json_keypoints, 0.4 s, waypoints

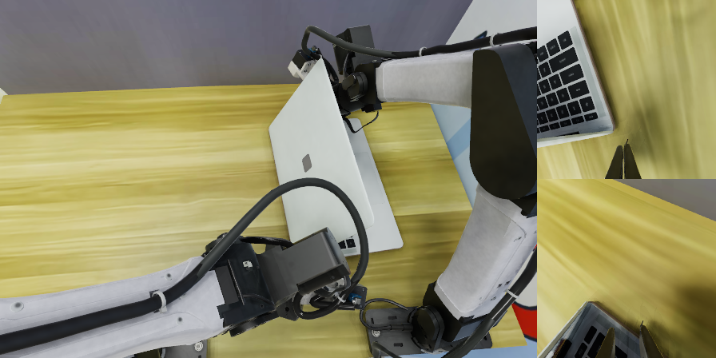R 428 -56 35, 31 55 -78, 56 -76 -31, 18. L 98 -19 48, 22 -35 -91, -92 24 -31, 0. Camera 7 48 590, 44 -6 -90, -7 -100 3
{"right": {"points": [390.2, -121.8, 127.9, 417.0, -41.6, 40.7, 438.3, -70.5, 28.8]}, "left": {"points": [71.9, 22.9, 157.0, 89.0, -16.4, 44.5, 107.4, -21.1, 50.8]}}

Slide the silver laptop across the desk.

{"right": {"points": [392.6, -65.1, 111.9, 396.9, 19.5, 24.8, 423.6, -3.3, 12.0]}, "left": {"points": [71.7, 23.7, 156.2, 88.8, -15.6, 43.7, 107.2, -20.4, 49.9]}}
